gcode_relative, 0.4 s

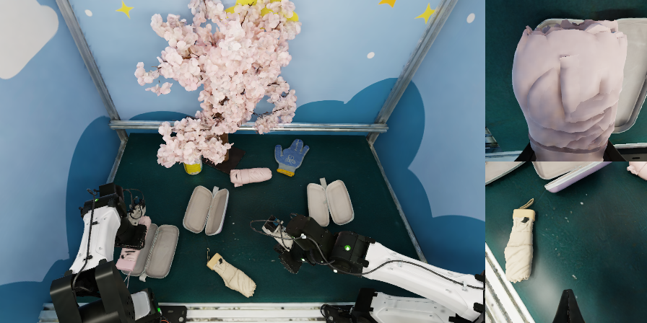R 159 -58 143, 34 49 -81, 80 -59 -2, 0. L 194 378 87, 4 1 -100, -12 -99 -2, 45. Camera -122 67 891, 63 -3 -78, -1 -100 3

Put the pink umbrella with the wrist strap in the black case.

T1 G91 G1 X-11.2 Y42.3 Z-6.1 A4.8 B-3.3 C3.5 S0.0
T2 G91 G1 X-0.1 Y-0.9 Z-22.2 A-0.4 B0.0 C0.1 S38.4
